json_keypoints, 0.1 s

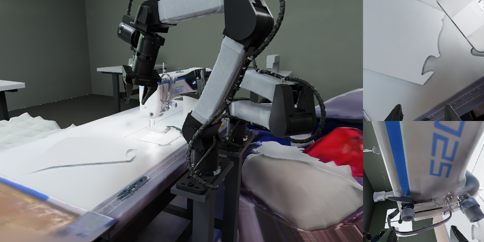R 208 -135 190, 95 26 -16, -16 -2 -99, 57. L 244 91 176, 35 -6 -93, -61 -77 -18, 46. Camera -224 713 332, 44 -86 -27, -89 -46 1
{"right": {"points": [93.2, -165.9, 209.8, 213.8, -134.5, 228.1, 201.2, -136.0, 152.3]}, "left": {"points": [201.5, 97.9, 287.7, 223.5, 65.3, 169.6, 263.7, 115.9, 181.4]}}

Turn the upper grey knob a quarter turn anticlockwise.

{"right": {"points": [92.1, -165.4, 216.1, 213.1, -135.8, 235.5, 201.5, -139.3, 158.9]}, "left": {"points": [201.5, 97.9, 287.6, 223.5, 65.3, 169.6, 263.7, 116.0, 181.4]}}
